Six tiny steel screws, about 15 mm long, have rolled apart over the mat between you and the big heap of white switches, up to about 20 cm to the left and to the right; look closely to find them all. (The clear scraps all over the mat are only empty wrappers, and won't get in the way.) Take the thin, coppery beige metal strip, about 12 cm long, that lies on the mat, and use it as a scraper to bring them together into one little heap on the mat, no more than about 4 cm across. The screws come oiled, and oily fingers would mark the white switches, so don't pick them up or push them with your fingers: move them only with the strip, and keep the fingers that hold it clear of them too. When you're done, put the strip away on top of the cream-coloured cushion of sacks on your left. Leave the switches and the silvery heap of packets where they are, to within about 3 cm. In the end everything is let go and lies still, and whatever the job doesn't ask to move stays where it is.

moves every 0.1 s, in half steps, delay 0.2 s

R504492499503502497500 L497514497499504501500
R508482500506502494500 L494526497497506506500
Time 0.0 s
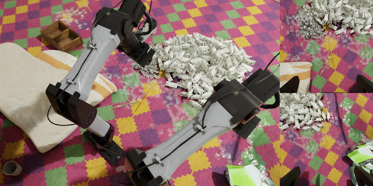C558 R568648322529589535573503431092 L500646383528590534575502433092

R517464500512504486500 L490550493494514508488
R525444501517506481500 L483562491496522510488
R527438502519506476500 L480556488497522508494
R525424503522506474500 L481552485498526507490
R524416502526508472500 L479554484498528507490
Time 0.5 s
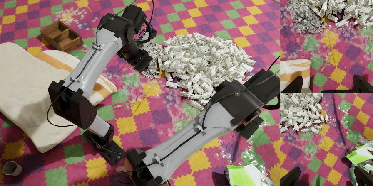C558 R571646322534587536571502430092 L498659382522594525571502429081

R523412501526508472500 L478556482498528507495
R520410500528508471500 L475560480497530508489
R520408500528508471500 L472560479497530508490
R517412500528508474500 L472554479497530508495
R516412499528508474500 L469554479497530508490
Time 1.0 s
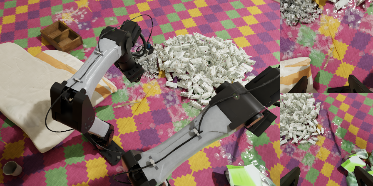C558 R578636322548577543568499427092 L492673378517597516560503420062

R516412499528506474500 L467556479497530508490
R513414499526506475500 L467554479498528507495
R507422499523504478500 L464554479497530508489
R501432499520504481500 L459556481497530508489
R499438499517504483500 L461554482498530510495
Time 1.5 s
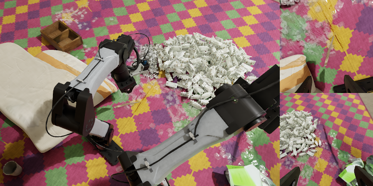C558 R583627322558566548565499424092 L486686373512599507548501412050

R494446497514502486500 L466554485498528510492
R494452497513502488500 L472548488500526508492
R492454497512500489500 L475542491501520507500
R492456497512500489500 L479536492500518506500
R492456497512500489500 L483528497500514506500
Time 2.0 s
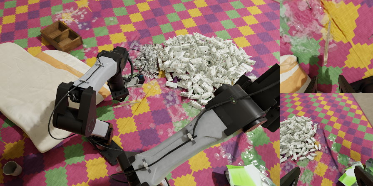C558 R584624323560563549564499423092 L479699369506600501535499406035

R492456497512500489500 L489524500500510503500
R492462497510500490500 L493522501501508501500
R493476498506500494500 L494522500
R499492501 L494518500
L496518501
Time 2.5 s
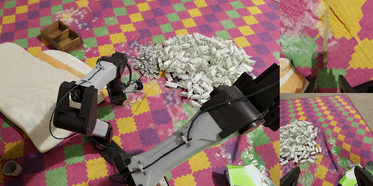C558 R583619322563558552563500423092 L476705368503600501529500404035

R504504502 L496518501
R504504502 L497516500
R504504502 L497508500
R504504502 L499504501
R504504502 L498502504
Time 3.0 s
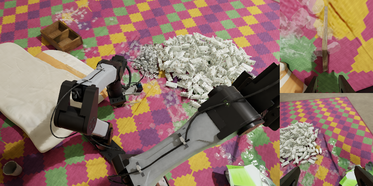C558 R582618322564557552563500423092 L476708368503600501528500404035

R504504502 L498502504
R503504500
hold
hold
hold
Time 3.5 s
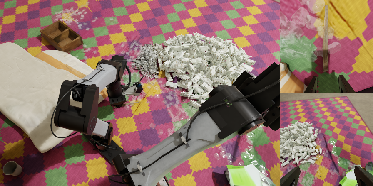C558 R583618322564557552563500423092 L476708368503600501528500404035

hold
hold
L500516500
L500528500
L499530496
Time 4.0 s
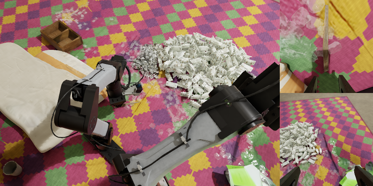C558 R583618322564557552563500423092 L476709368503600501527501404035

L500526494
L501522499
L501518499
L500516497
L501514499
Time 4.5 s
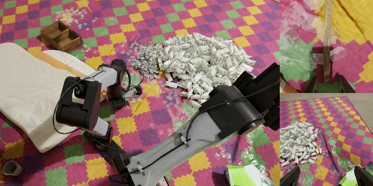C558 R583618322564557552563500423092 L475714368503600501527500404035

L501516499
L501514499
L502510496
L502510496
L502510496
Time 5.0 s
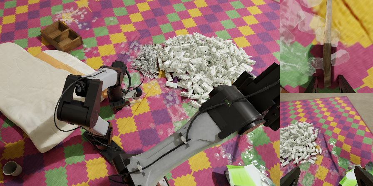C558 R583618322564557552563500423092 L475717368503600501527501404034

L502510496
L502510496
L502510496
L502510496
L502510496
L502506496
L502504496
L502504496499500499466
L502504496499500499466
L500504494497500500490
L500504494497500500492
L500504494497500500492
L500504494497500500492
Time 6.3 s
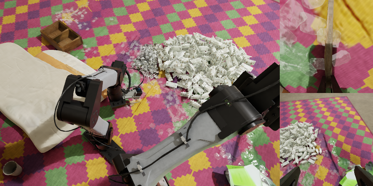C558 R583618322564557552563500423092 L476717369503600502527501404009

L504480507502500496492
L508458520509500492492
L509446521510500490492
L512434530514502492492
L512448527513502493492
L508466520509500497492
L505478511504500499492
L503482509503500500492
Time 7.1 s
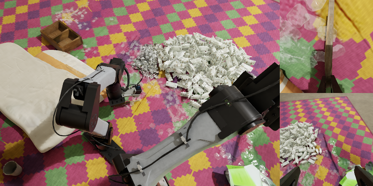C558 R583618322564557552563500423092 L475712368505600501527500404009

L504482510
L504482513
L504482513
L504482513
L504482513
L504482513
L505482517
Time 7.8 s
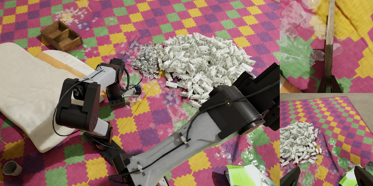C558 R583618322564557552563500423092 L475712367504600499527498404009

L504486516
L503490511
L501494504
L500496503
hold
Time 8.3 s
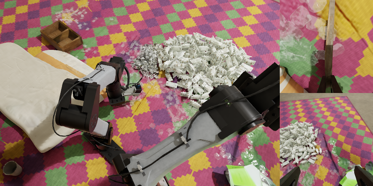C558 R583618322564557552563500423092 L475710369505600502527500404009

hold
hold
L512506513497494500492
L525514526494488500492
L537518545496476501492
L545520559497464503492
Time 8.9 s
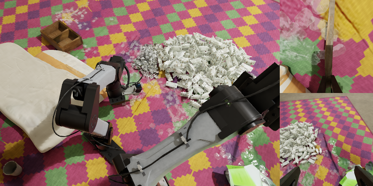C558 R583618322564557552563500423092 L477710371505600501529500404009

L548514568499456501492
L546516569499452501492
L535526552499460501492
L525534535499468501492
L508540506494480506492
